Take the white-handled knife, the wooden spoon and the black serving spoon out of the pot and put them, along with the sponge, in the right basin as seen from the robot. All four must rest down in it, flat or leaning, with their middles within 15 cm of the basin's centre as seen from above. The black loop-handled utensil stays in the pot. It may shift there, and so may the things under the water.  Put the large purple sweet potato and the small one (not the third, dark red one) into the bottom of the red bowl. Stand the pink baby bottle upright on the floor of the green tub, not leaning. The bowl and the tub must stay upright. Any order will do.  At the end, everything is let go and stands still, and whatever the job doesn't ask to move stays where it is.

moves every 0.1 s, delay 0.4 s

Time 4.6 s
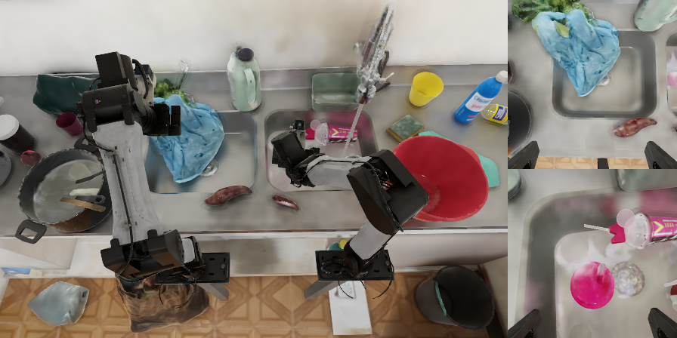C561 R526715383511568572599498487095 L436647362498586550600501501095

R497510516502498502500
R497504514502498502500
R496500514503498502500
R496499514503498502500
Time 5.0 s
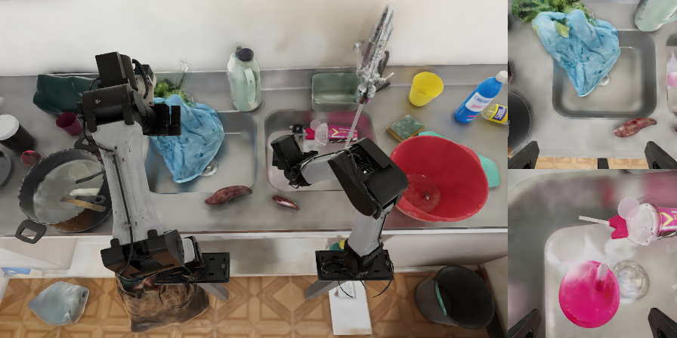C561 R527723386513569572599497485095 L436647362498586550600501501095

R496502514502498502500
R497502514
R497502515
R496500515502498502500
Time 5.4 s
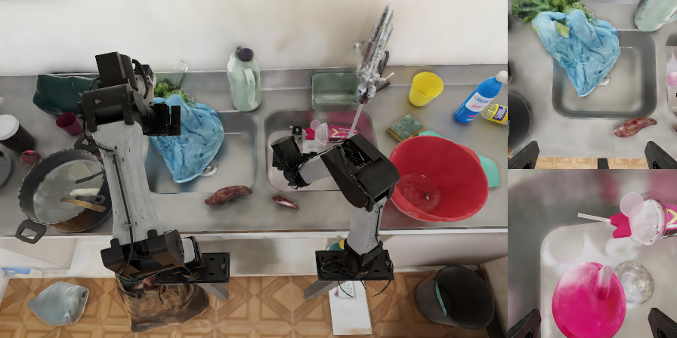C561 R527727388513568572599497485095 L436647362498586550600501501095

R496498513502498502500
R496496511501498502500
R496495510501498502500
R496495510501498502500
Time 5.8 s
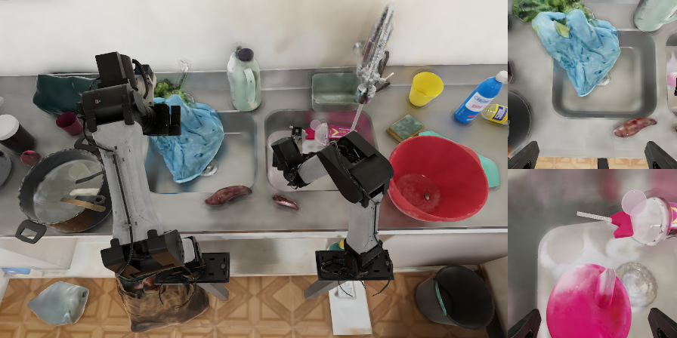C561 R528730389514568572599496485095 L436647362498586550600501501095

R497495509
R497496509
R497496507
R497498504
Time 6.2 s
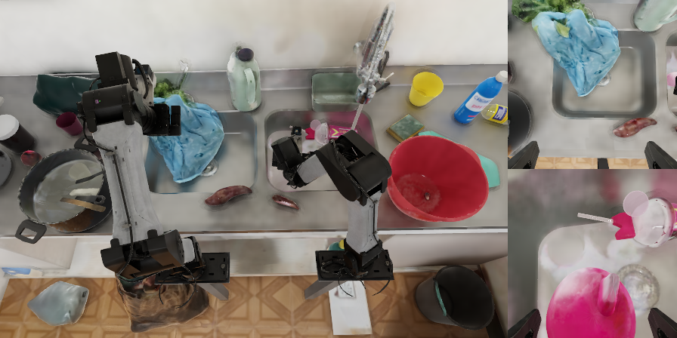C561 R528730390514567573599497485095 L436647362498586550600501501095

R498500501
hold
hold
hold
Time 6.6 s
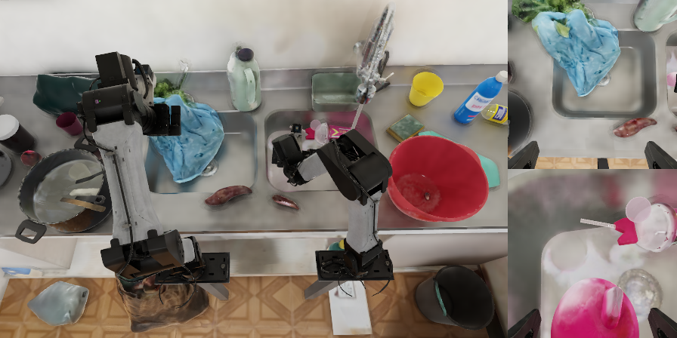C561 R527729392512567573599498486095 L436647362498586550600501501095

hold
R501500500500500500494
R501500500500500500494
R501500500500500500488
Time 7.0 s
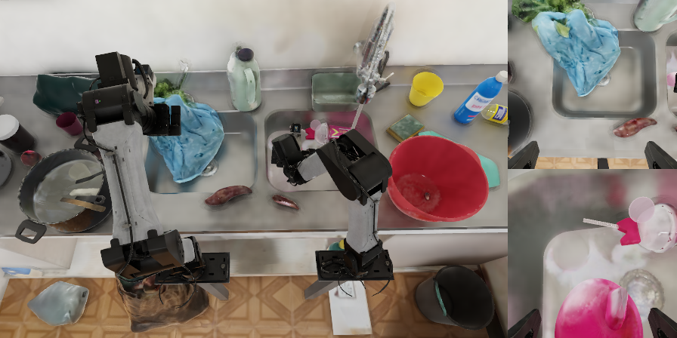C561 R527729392511567573599498487095 L436647362498586550600501501095

R500500500500500500488
R500500500500500500488
R500500500500500500488
R500500500500500500488
R500500499500500500488
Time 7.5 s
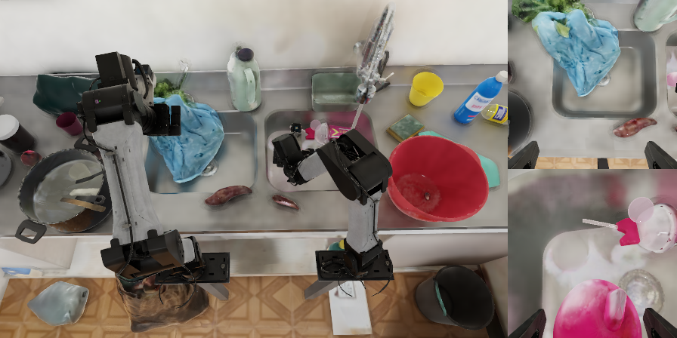C561 R527729392511567573599498486083 L436647362498586550600501501095

R500500499500500500488
R500500500500500500488
R500500500500500500494
R500500500500500500494
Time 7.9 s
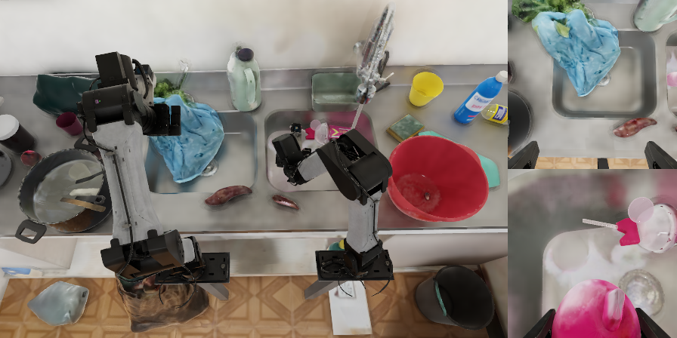C561 R527729392511567573599498486066 L436647362498586550600501501095

R500481499500500500494
R500463500500501500504
R504446502500502500500
R506432507502504501500
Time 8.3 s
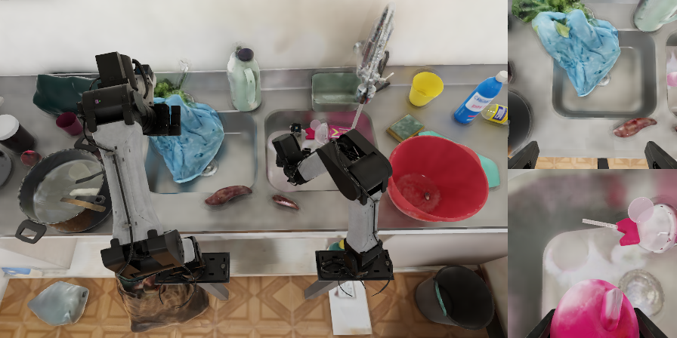C561 R527729392511567573599498486064 L436647362498586550600501501095

R513431510502507501500
R521438508500509500500
R526445505498510499500
R529447504497511498500
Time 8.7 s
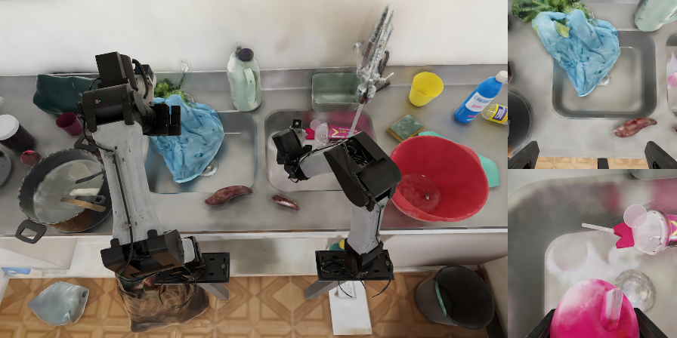C561 R527721393511568573599498486064 L436647362498586550600501501095

R529445505498511498500
R530442506499511499500
R531442506500511499500
R532442505500511499500
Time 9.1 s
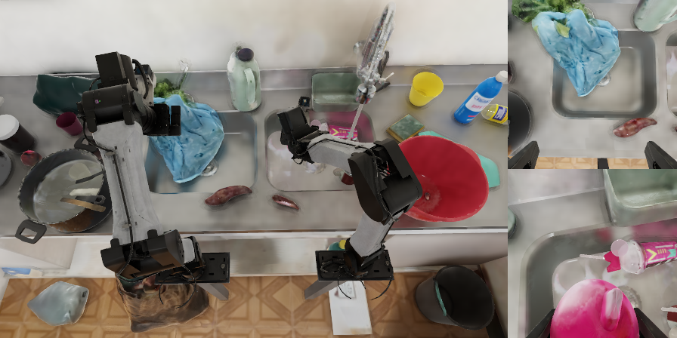C561 R531702398515567573598500480064 L436647362498586550600501501095

R523458500500508499500
R515473494500505499500
R509487490500503498500
R507489491501503499500
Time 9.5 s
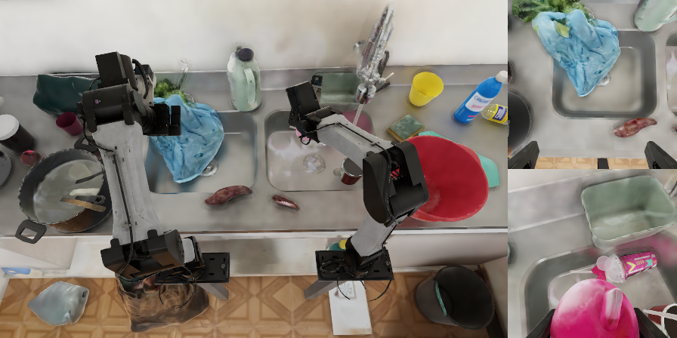C561 R538687404521568570596500472064 L436647362498586550600501501095

R505487494502503499500
R505486495503503499500
R504486496503503500500
R503488498503502500500
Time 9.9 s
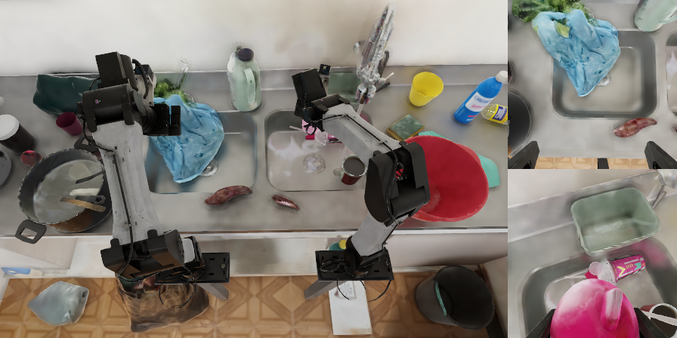C561 R541682404524569568595498469064 L436647362498586550600501501095

R502493500
R500498501
hold
hold
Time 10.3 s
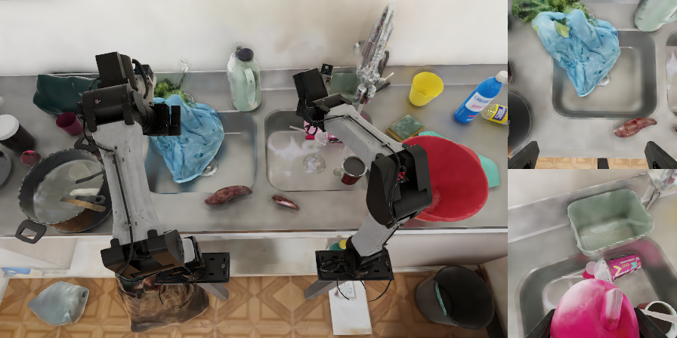C561 R543680403526568568594498467064 L436647362498586550600501501095

hold
hold
hold
hold
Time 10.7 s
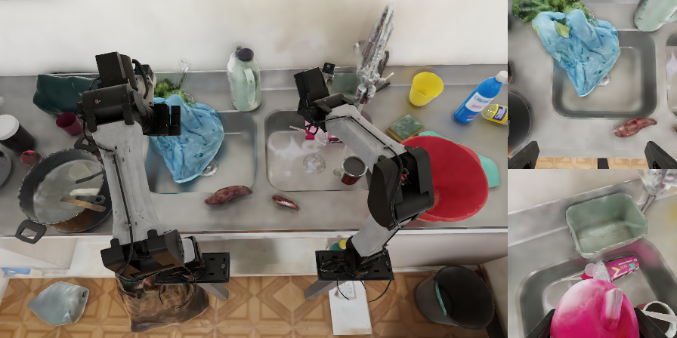C561 R543678403527567569594498466064 L436647362498586550600501501095

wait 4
R505495513500501500500
R510488525500503500500
R512484532499503500500
R516488534497504500500
R516493531495503499500
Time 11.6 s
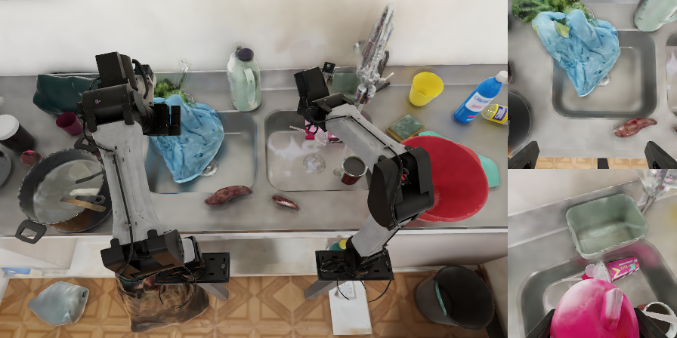C561 R543678403526567569594499466064 L436647362498586550600501501095

R514498529494502499500
R514504530495501499500
R515507531495501499500
R515509531496501499500
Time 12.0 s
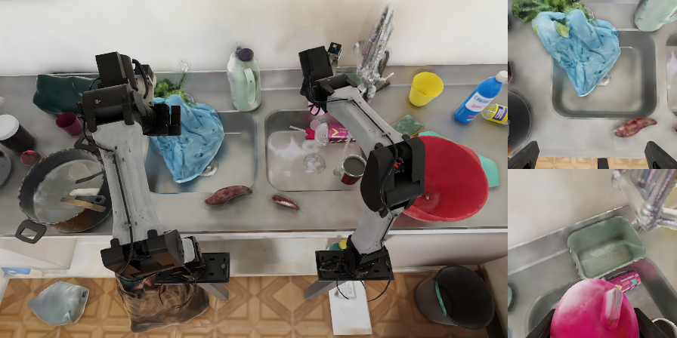C561 R546669415530564571592502460064 L436647362498586550600501501095

R516516533496502499500
R517521533496503499500
R516524531497503499500
R516535526495504499500
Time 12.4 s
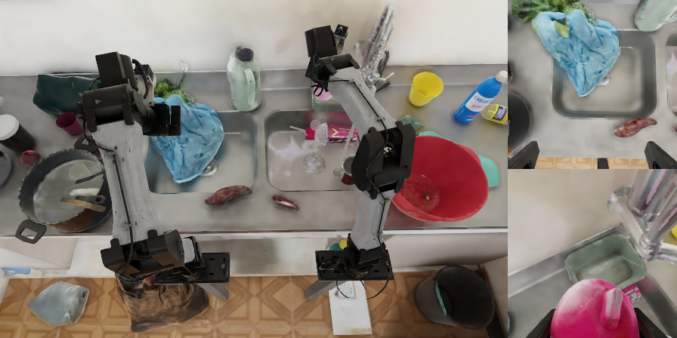C561 R551666427534564569589502455064 L436647362498586550600501501095

R515542520494506500500
R514542517495507500500
R512543511495506500500
R510539506496505500500
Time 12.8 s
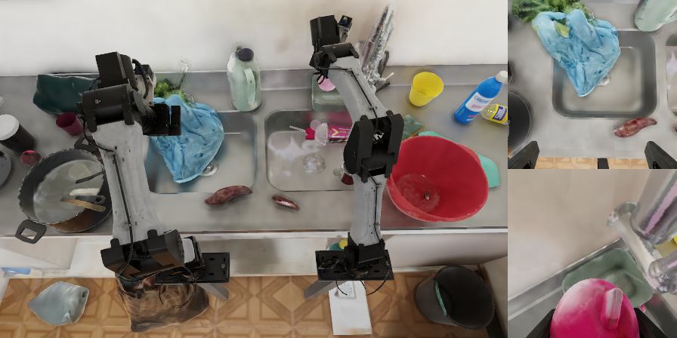C561 R556669438537563568587502451064 L436647362498586550600501501095

R509532505498504500500
R508529505499504500500
R507529504499503500500
R506530503498503500500
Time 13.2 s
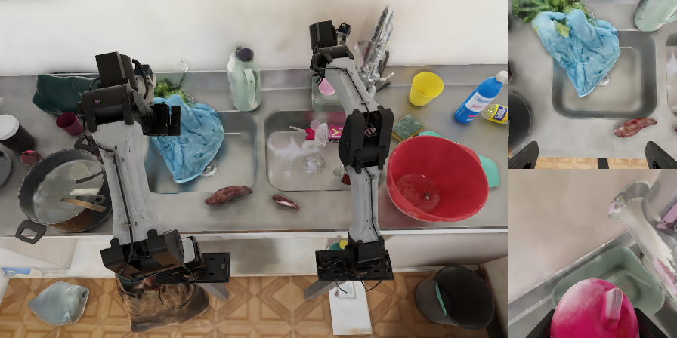C561 R559681443540567562584499447064 L436647362498586550600501501095

R505530501497502499500
R505528501498502499500
R505528501497502499500
R505527501
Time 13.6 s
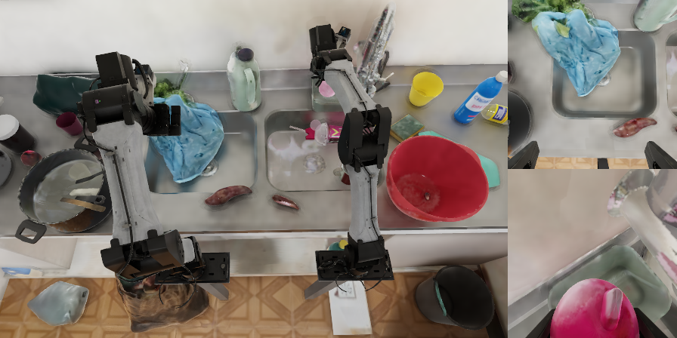C561 R560684445541566563583500445064 L436647362498586550600501501095

R505526501
R505523500
R505521500
R505520499
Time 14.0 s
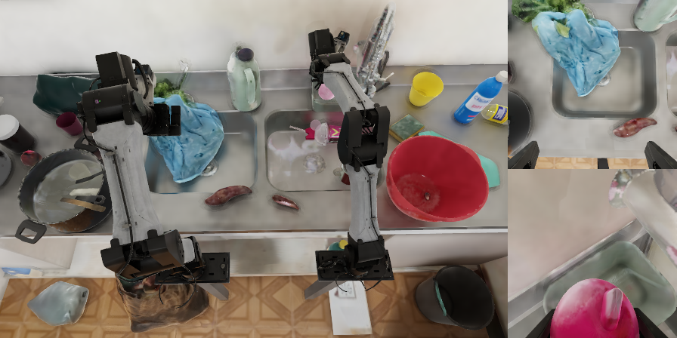C561 R560687445542567562583500444064 L436647362498586550600501501095

R505519499
R505519499
R505520498
R504518498
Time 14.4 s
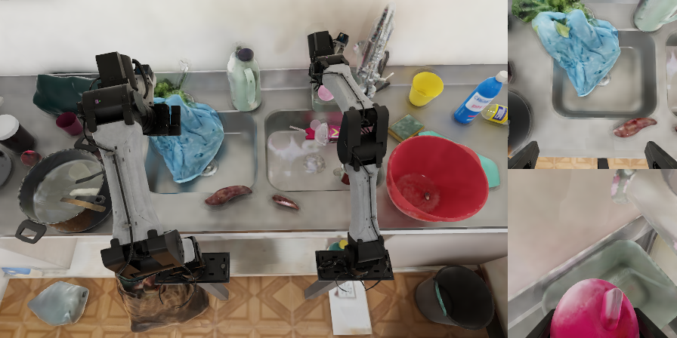C561 R560689445542566562583500444064 L436647362498586550600501501095

R503512498
R501504500
R500498501
R500496501
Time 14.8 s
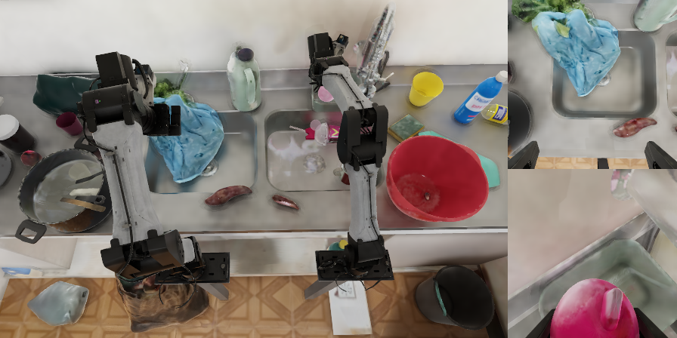C561 R561692445542567561583499444064 L436647362498586550600501501095

R500497500
R500497500
R500497500
R500497500
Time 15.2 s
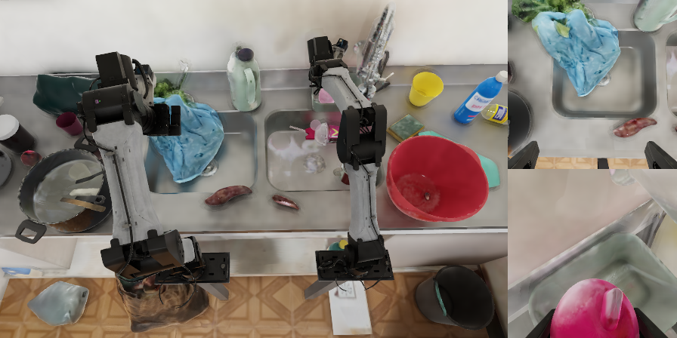C561 R561694445543568560582498443064 L436647362498586550600501501095

R500497500
R500497500
R500497500
R500497500
R500497500501499500531
R500497500501499500531
R500498500501499500519
R500499498
R500499497
R499497498
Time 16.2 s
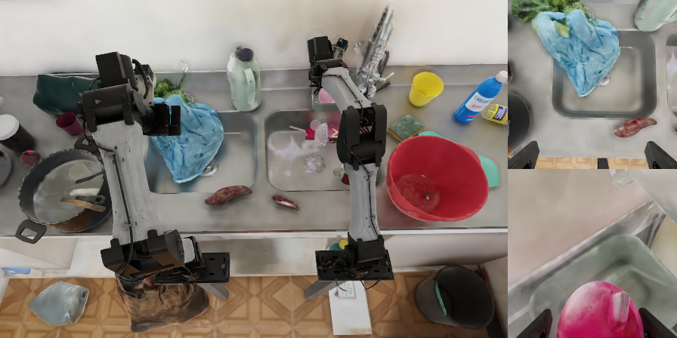C561 R561694445543567560582498443084 L436647362498586550600501501095

R491488488
R484481477
R479477471
R480485468504497500500
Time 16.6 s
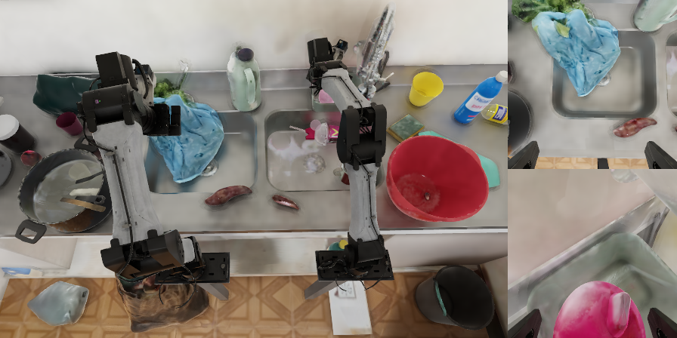C561 R562696445543567560582498443094 L436647362498586550600501501095

R481499465505495499500
R487512465504495498500
R494516471506494497500
R497516476509491497500
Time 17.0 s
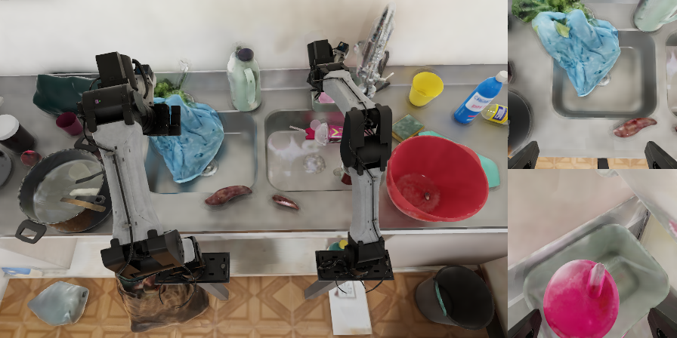C561 R560692438543568560583497444094 L436647362498586550600501501095

R498514478510490497500
R503511483514486497500
R506508487517482497500
R504503495515483498500
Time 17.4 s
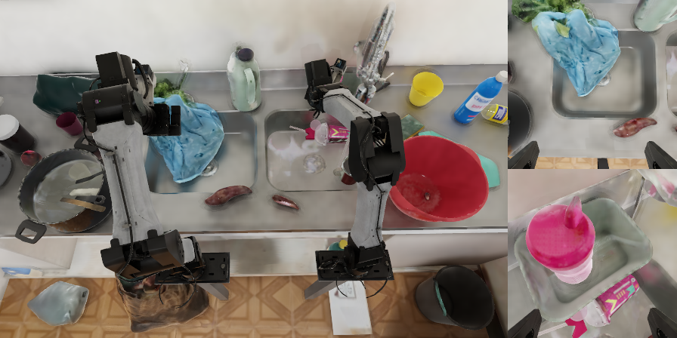C561 R559697423542567562585495448094 L436647362498586550600501501095

R508498500516481498500
R509494504519478498500
R517494497516476499500
R523490496514475499500
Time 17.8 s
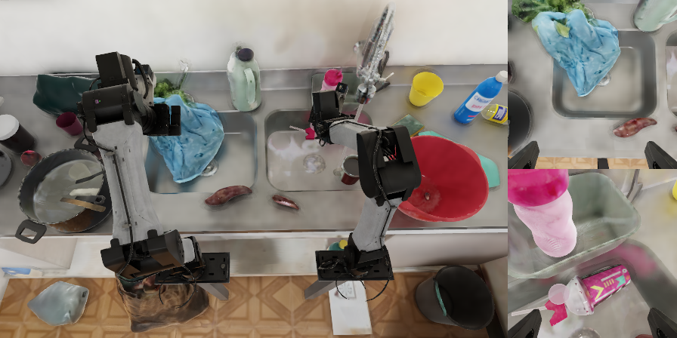C561 R563706411537561570590494457094 L436647362498586550600501501095

R514483503513477500500
R512475504507479501500
R511474502500482502500
R513476498495484503500
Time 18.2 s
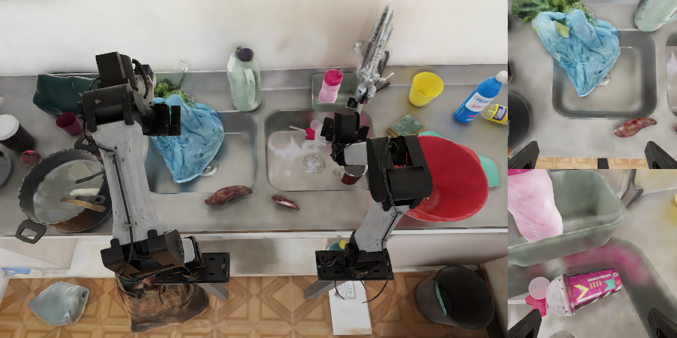C561 R572710406528554580595496469094 L436647362498586550600501501095

R521475496487488505500
R524477494479491507500
R524480491474494510500
R523485487471496511500
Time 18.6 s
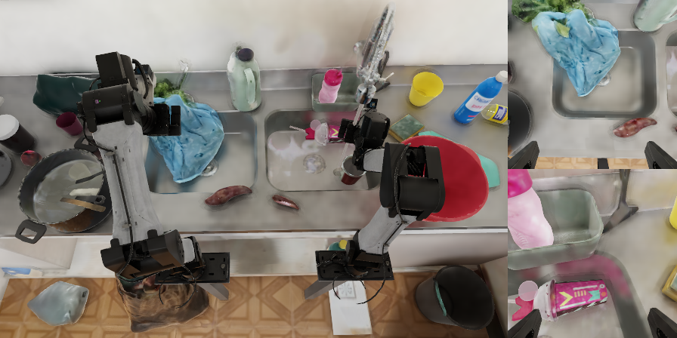C561 R583703404518549585598498480094 L436647362498586550600501501095

R519497482468500513500
R518507481467503515500
R517522483467507516500
R517531482468511517500
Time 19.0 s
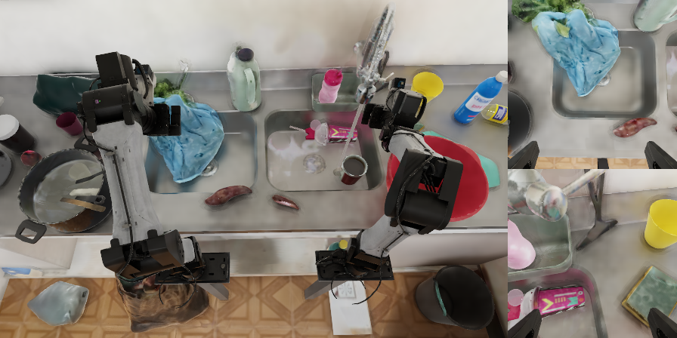C561 R597688406517558580598497481094 L436647362498586550600501501095

R516535484472515516500
R517534487476519515500
R516535491480522513500
R516537495483524511500
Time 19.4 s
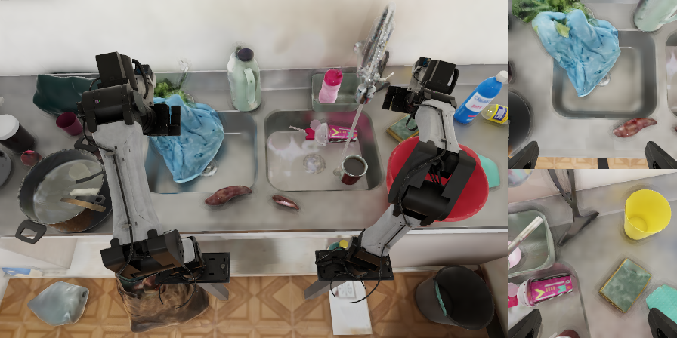C561 R607680406517574565597500475094 L436647362498586550600501501095

R514540497486526510500
R514542500487527509500
R513540501489526508500
R511536502491523507500
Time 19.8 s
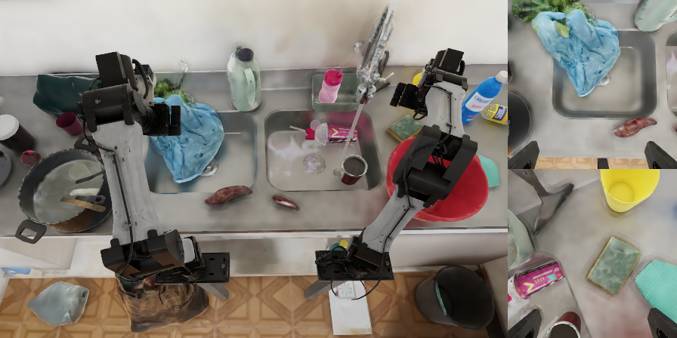C561 R615685405519586547591502459094 L436647362498586550600501501095

R507532501492520506500
R502525499494514505500
R501523500494512505500
R500522500494510505500
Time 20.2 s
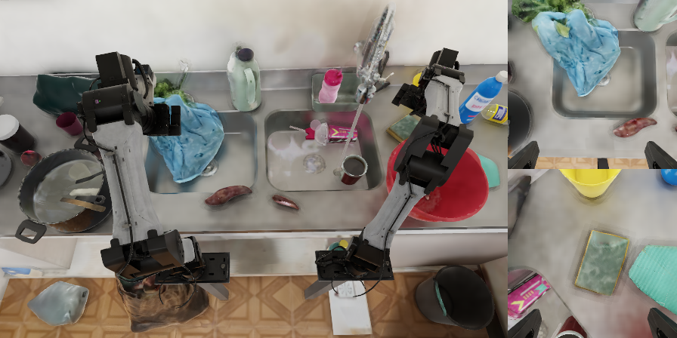C561 R620693406524591533578502438094 L436647362498586550600501501095

R501523502494510505500
R500526500494509506500
R499526499493509506500
R499526499494509505500
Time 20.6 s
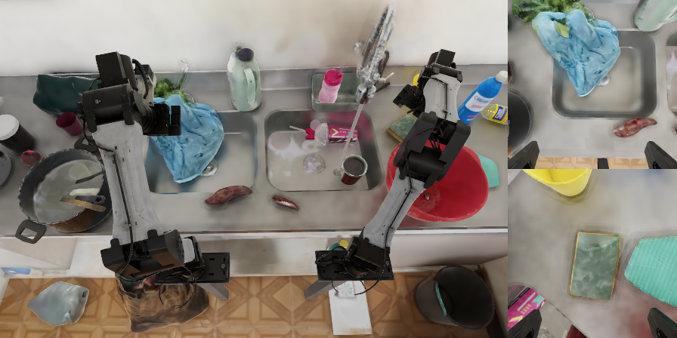C561 R623697407527592527568501426094 L436647362498586550600501501095

R500524499494508505500
R498522497494506504500
R497519498495504504500
R496518497495502504500
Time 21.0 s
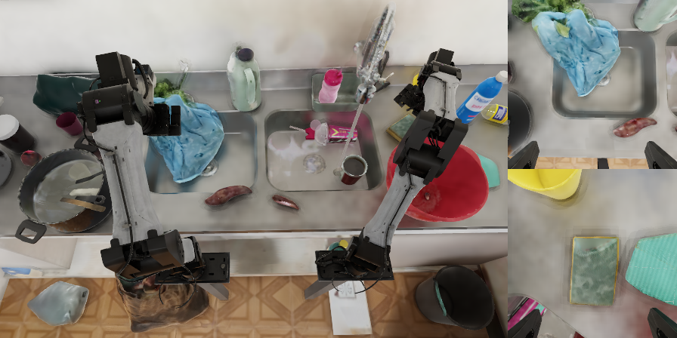C561 R625699408527593524562502422094 L436647362498586550600501501095

R496517497495501504500
R496517498495501504500
R496517498495501504500
R496516498496501503500
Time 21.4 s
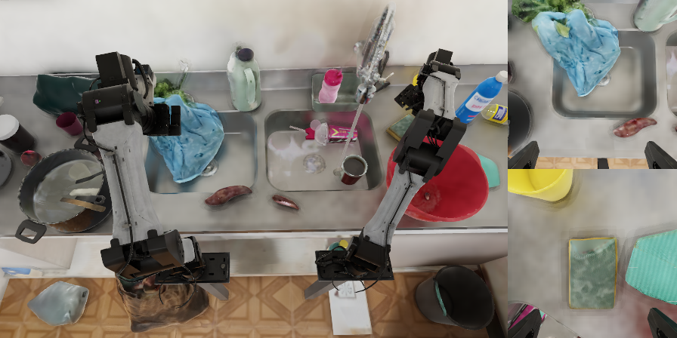C561 R625701408528594522559501419094 L436647362498586550600501501095

R496512497497501502500
R497504499
R497501500
R498501500
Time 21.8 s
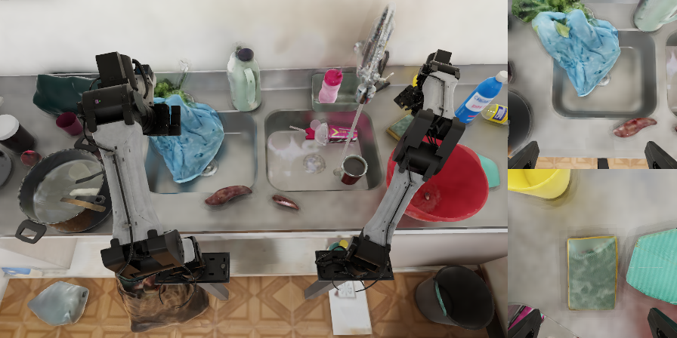C561 R625703408527594519558500418094 L436647362498586550600501501095

hold
hold
R501516502500499501500
R502529504
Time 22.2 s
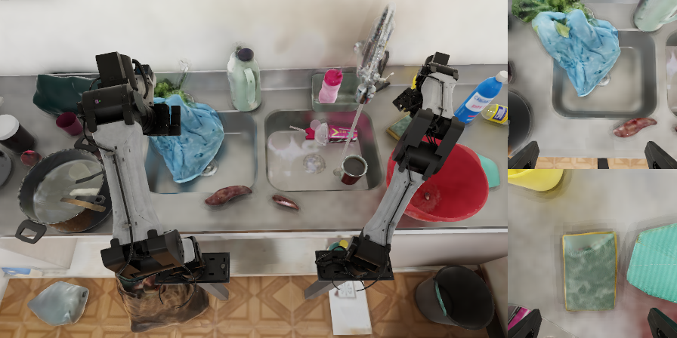C561 R625705407526595517557499418094 L436647362498586550600501501095

R502534505
R502536508
R504529509501498500500
R505523510
R504519509
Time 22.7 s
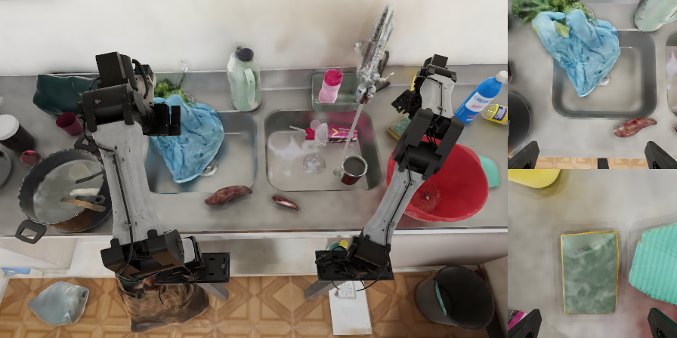C561 R625708407525595516557499418094 L436647362498586550600501501095

R503514507
R503513505
R503512504
R502513503
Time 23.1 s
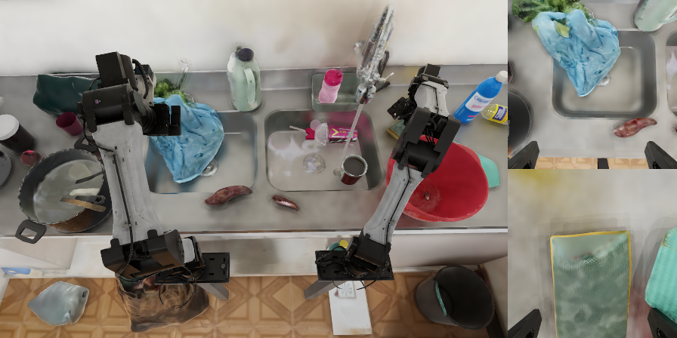C561 R626718408525596515557498418094 L436647362498586550600501501095

R503514503
R503514502
R503514502
R503510502
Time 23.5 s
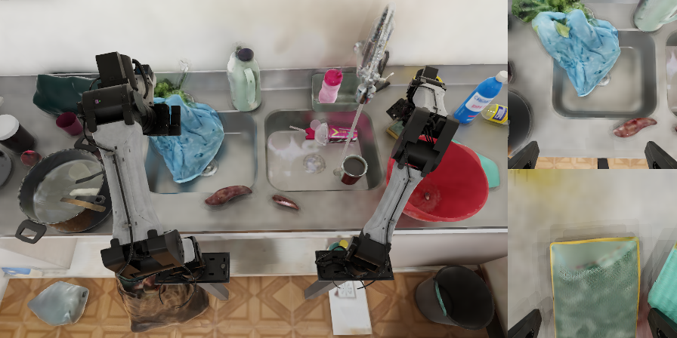C561 R626720410525595516557499418094 L436647362498586550600501501095

R502508501
R502506500
R502505500
R502505500
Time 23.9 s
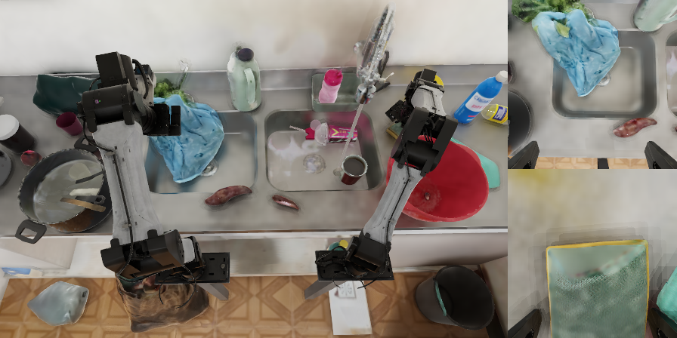C561 R626723410525595516557499418094 L436647362498586550600501501095

R502504500
R501504500
R501504499
R500503499
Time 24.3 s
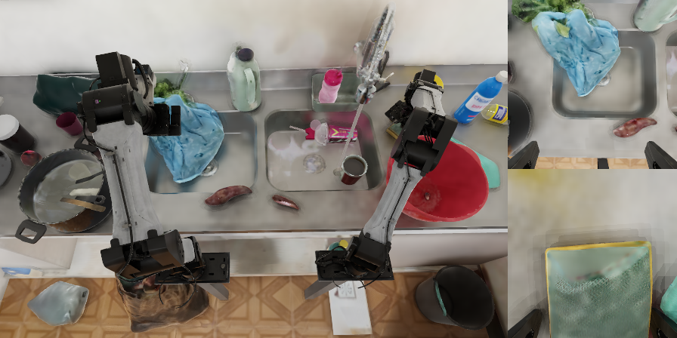C561 R627724411525595516557499418094 L436647362498586550600501501095

R499503499
R498503498
R499503498
R498503498
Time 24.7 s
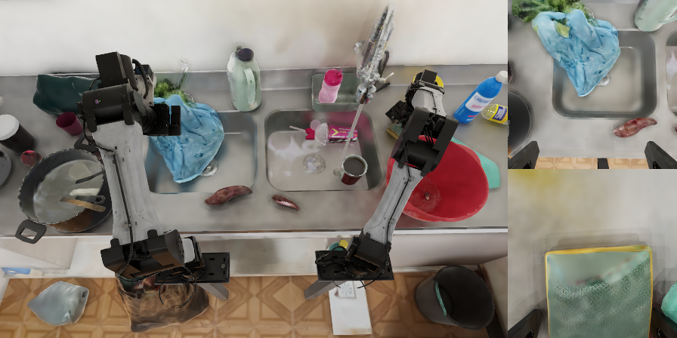C561 R627724411525595518558500419094 L436647362498586550600501501095

R498503498
R498503498
R498503498
R499503498
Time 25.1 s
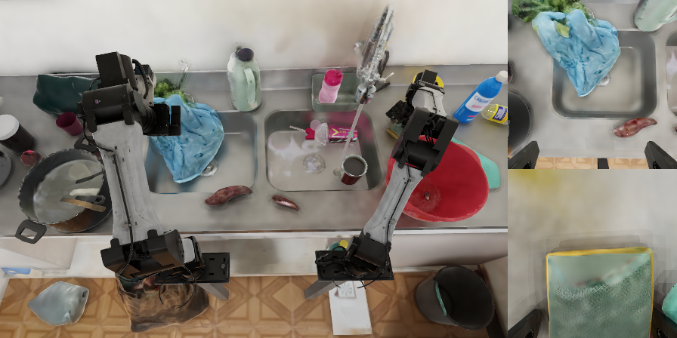C561 R627724411525595518558500419094 L436647362498586550600501501095

R499503498
R499503498
R499502498
R499502498
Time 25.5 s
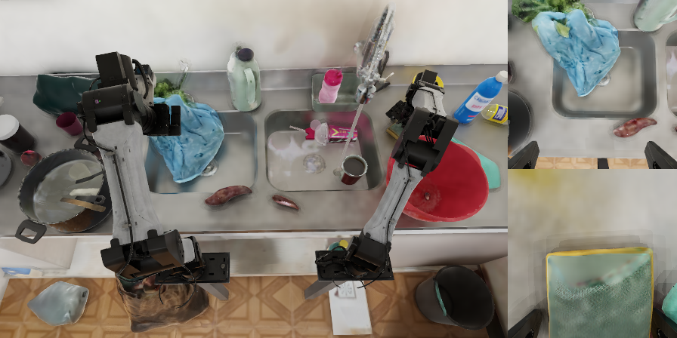C561 R627724411525595518558500419094 L436647362498586550600501501095

R499503498
R499502498
R499502498
R499502498
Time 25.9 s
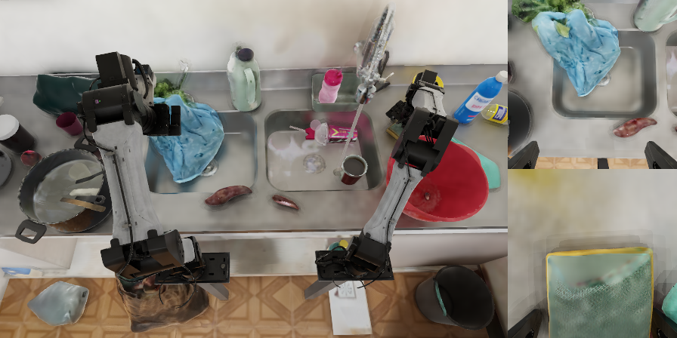C561 R627724411525595518558500419094 L436647362498586550600501501095

R499502498
R499502498
R499502498499500501494
R499502498499500501494
R499502498499500500488
R500502498498500500488
R500502498498500500488
R500501497498500500488
